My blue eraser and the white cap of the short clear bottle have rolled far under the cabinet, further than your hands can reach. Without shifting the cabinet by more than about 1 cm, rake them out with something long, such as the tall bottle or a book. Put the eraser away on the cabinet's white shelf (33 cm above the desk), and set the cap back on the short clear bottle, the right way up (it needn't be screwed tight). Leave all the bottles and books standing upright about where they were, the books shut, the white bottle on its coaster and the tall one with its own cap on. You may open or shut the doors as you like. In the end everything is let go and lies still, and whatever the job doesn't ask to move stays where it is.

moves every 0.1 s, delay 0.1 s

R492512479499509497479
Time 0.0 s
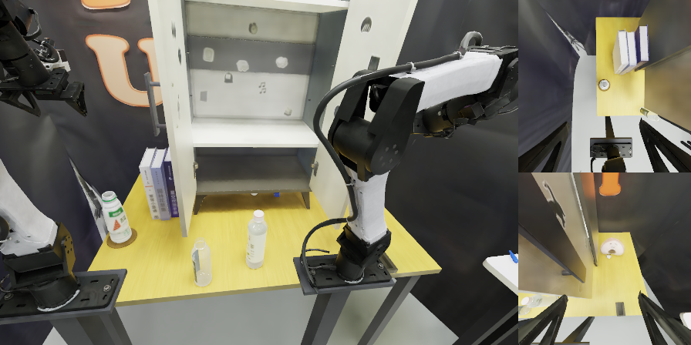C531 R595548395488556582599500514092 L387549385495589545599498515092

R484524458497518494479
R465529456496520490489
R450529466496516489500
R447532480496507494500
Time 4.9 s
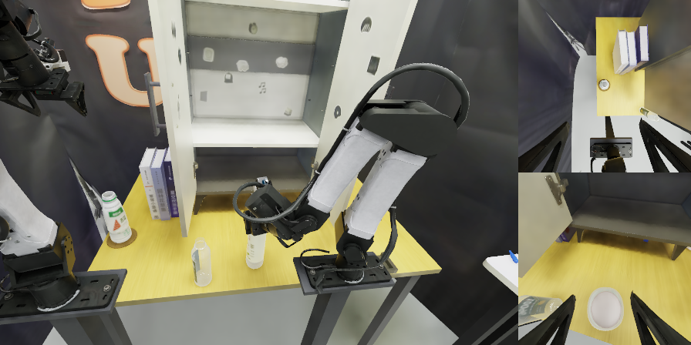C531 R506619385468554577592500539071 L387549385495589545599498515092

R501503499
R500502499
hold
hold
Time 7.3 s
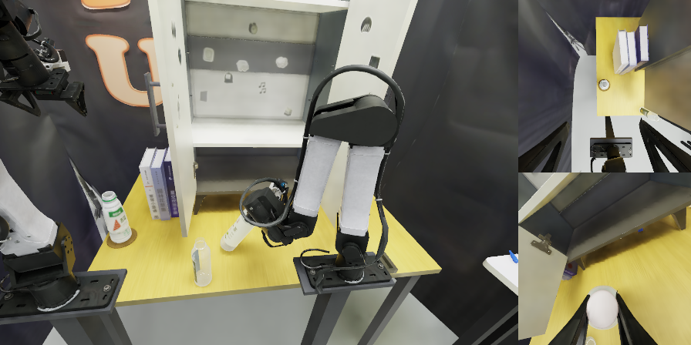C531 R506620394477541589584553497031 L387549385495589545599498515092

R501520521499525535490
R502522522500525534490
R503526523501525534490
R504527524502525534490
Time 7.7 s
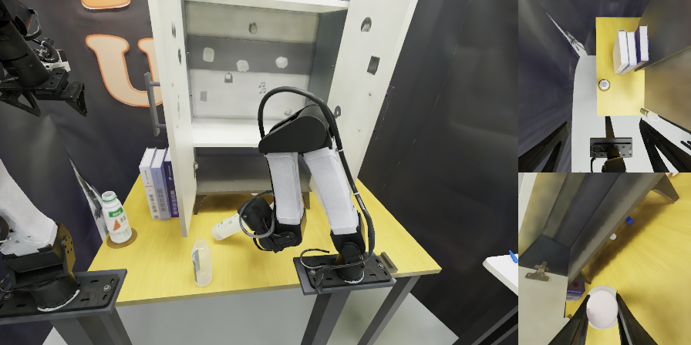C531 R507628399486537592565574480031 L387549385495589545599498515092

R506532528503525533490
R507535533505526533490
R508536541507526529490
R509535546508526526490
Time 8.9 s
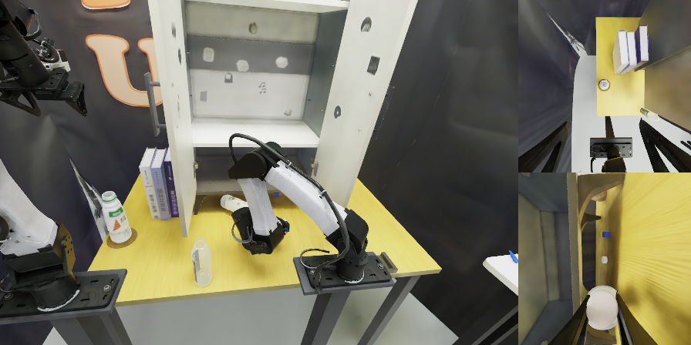C531 R511649423516526595505596473031 L387549385495589545599498515092

R500500503
hold
hold
hold
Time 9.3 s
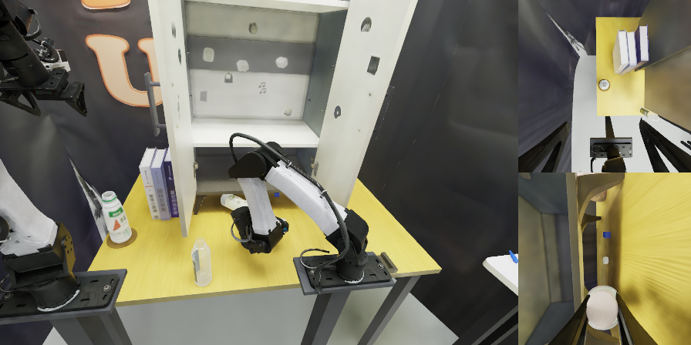C531 R511649424518525595504596474031 L387549385495589545599498515092

hold
hold
R512502507503508501490
R523504515506515501490
R533504519509521501490
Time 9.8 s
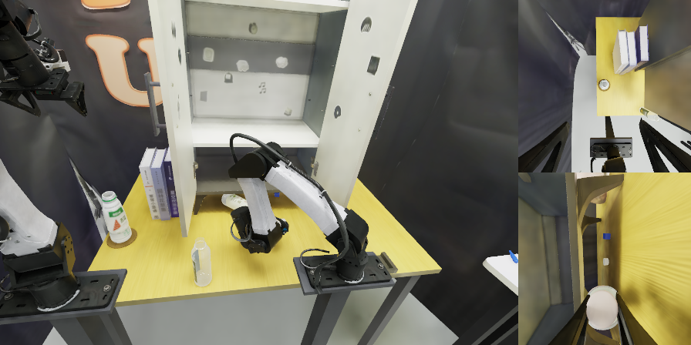C531 R513650425521524595502597475031 L387549385495589545599498515092

R537503519510523501490
R536500519510523501490
R536499519510523502490
R536499520510523501490
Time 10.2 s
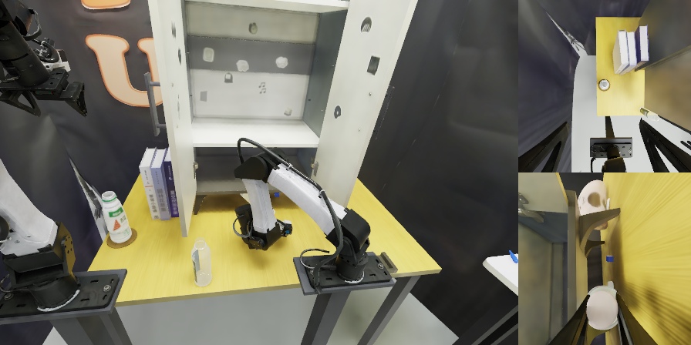C531 R525652434546514588495599486031 L387549385495589545599498515092

R536500519509523500490
R535501518506521499490
R533500517505520498490
R529499515503517498490
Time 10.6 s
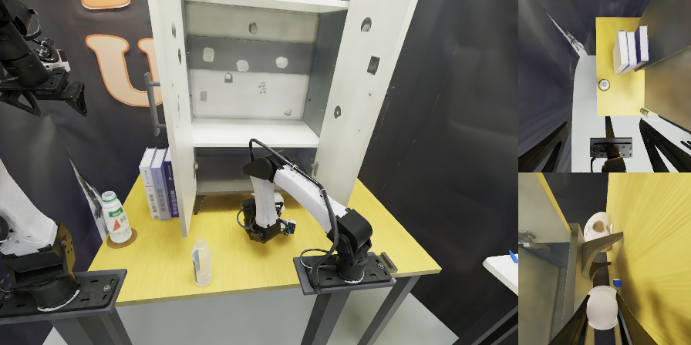C531 R537652442566508575492600497031 L387549385495589545599498515092

R526500512501514498490
R522500509500511498490
R518500508501508499490
R515502507499506498490
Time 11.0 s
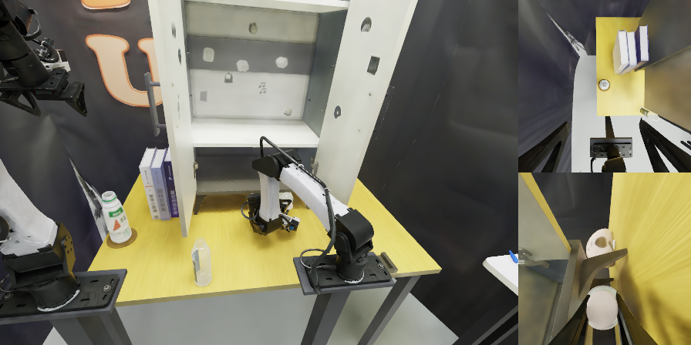C531 R545653446576506564494600498031 L387549385495589545599498515092

R513505505496504497490
R511505504494503496490
R508504504494502497490
R506504503495501497490
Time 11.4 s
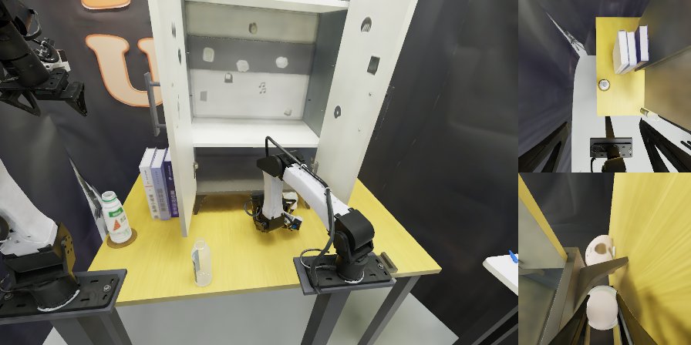C531 R550655447580506560498600493031 L387549385495589545599498515092

R505503504497500499490
R503503504497499499490
R503504504495499499490
R501504503496498499490
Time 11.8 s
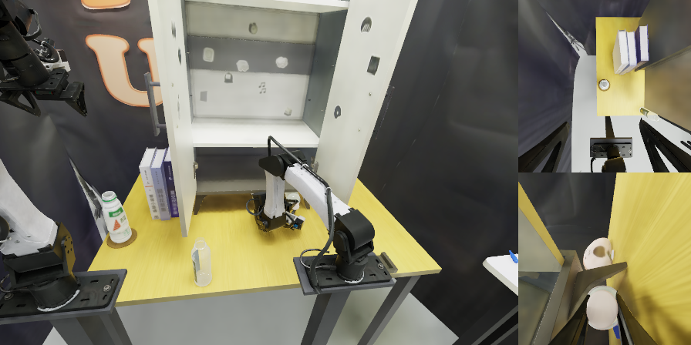C531 R552656447581506558500599490031 L387549385495589545599498515092

R498501504
R494501506500494504490
R491504508499490505490
R487505511499484509490
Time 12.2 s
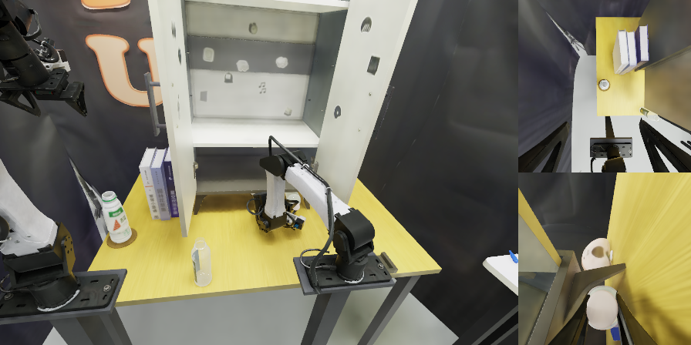C531 R552656448580508560497600491031 L387549385495589545599498515092

R484507511498479511490
R480508512496475512490
R476506515497473513490
R470503517496471514490
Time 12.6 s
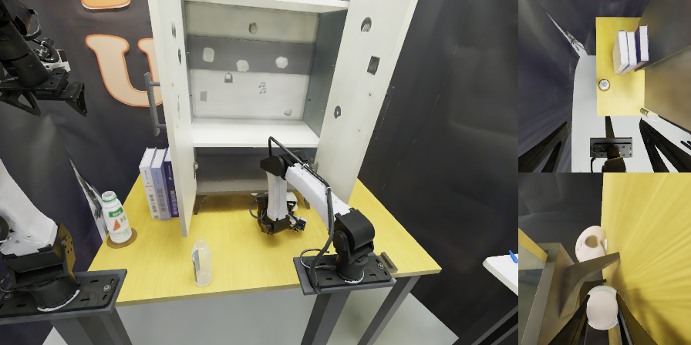C531 R550659449569515571489599490031 L387549385495589545599498515092

R465501518496469514490
R461500517495467513490
R459501515494465513490
R458500512493465511490
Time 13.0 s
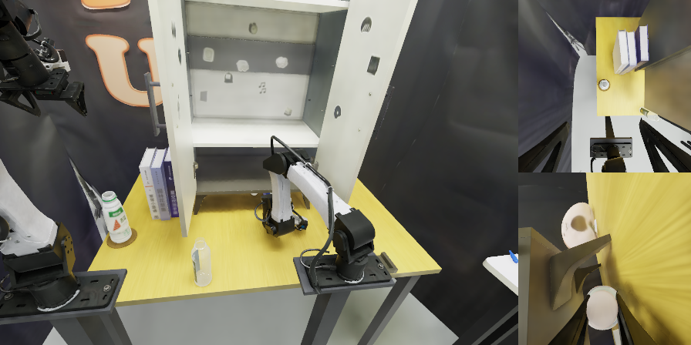C531 R544661452546526585478596483031 L387549385495589545599498515092

R457500510493464510490
R455500507493463509490
R455500504492462508490
R455499501492462506490
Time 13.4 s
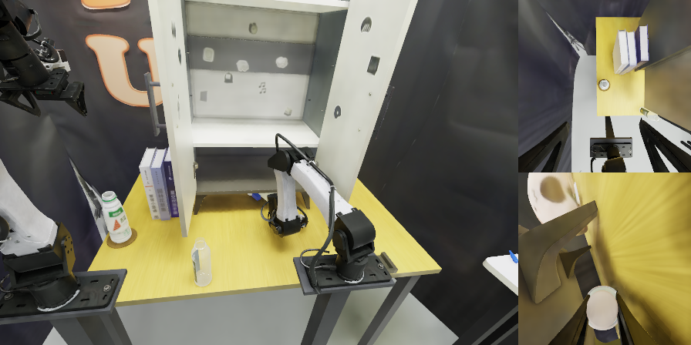C531 R537663454520535592472592472031 L387549385495589545599498515092

R454498499493461504490
R454498495494460503490
R455498493495459501490
R456497489496459500490
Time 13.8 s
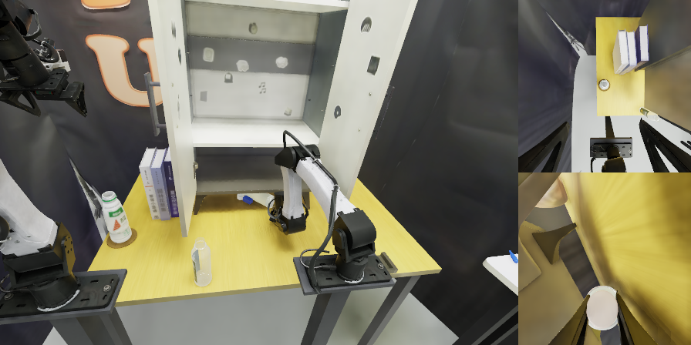C531 R530664456491540591475587459031 L387549385495589545599498515092

R458496486497459499490
R460496482498459499490
R462496478498459499490
R466496473499460498490
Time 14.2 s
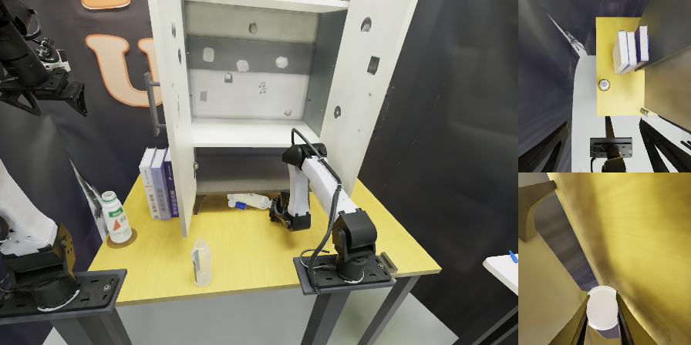C531 R523664455464542583487586451031 L387549385495589545599498515092

R468495469500461499490
R473496465501462499490
R477496462501463499490
R480495463502468499490
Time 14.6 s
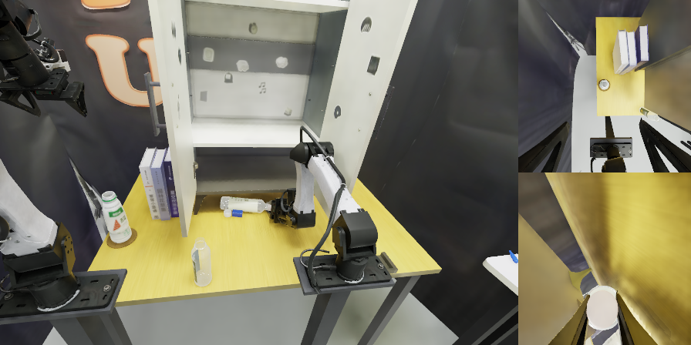C531 R519664450442543569502585448031 L387549385495589545599498515092

R483493465503471500490
R485495471502478500490
R487494478502484500490
R489494483502489500490
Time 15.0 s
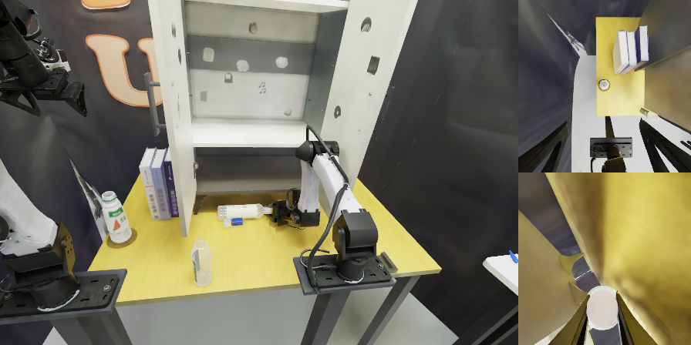C531 R517664445431543559510586449031 L387549385495589545599498515092

R490494485501491500490
R491495487501492500490
R492495488501493500490
R494495491502494500490
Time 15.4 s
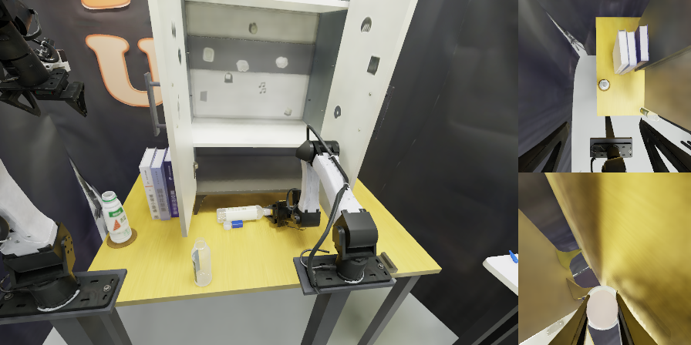C531 R517664442429543555512585449031 L387549385495589545599498515092

R496495496502496500490
R497495500
R498495502
R499496503
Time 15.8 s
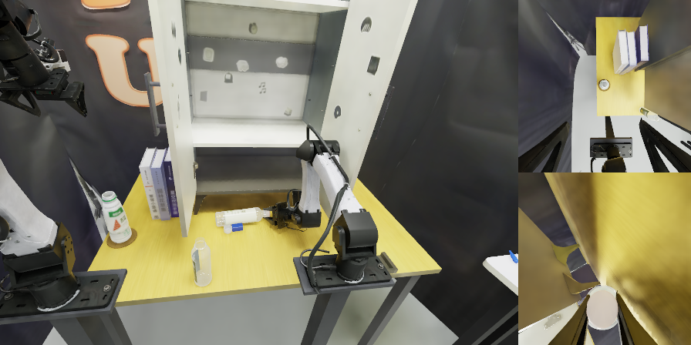C531 R516664440427543553514585450031 L387549385495589545599498515092

R499496503
R499497503
R499497503
R499498503
R499498503
R499498502
R499498502
R500498502
R500499502
R501499502
R501499502
R501499502
R501499502
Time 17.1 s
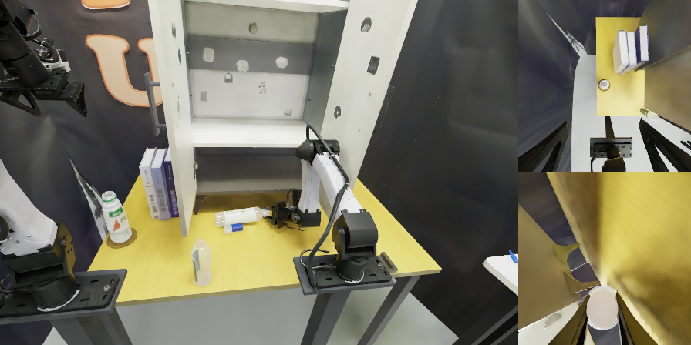C531 R516663440427543553514586451031 L387549385495589545599498515092

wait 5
R500479492499503499490
R500459483497505499490
R495451464499502492490
R491456450502500485490
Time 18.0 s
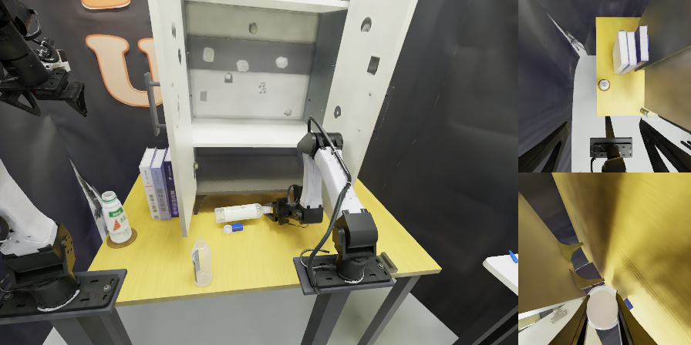C531 R515650436429544555514586451031 L387549385495589545599498515092

R490469446505496477490
R492475451510494471490
R495474464517493468490
R497474469520492467490
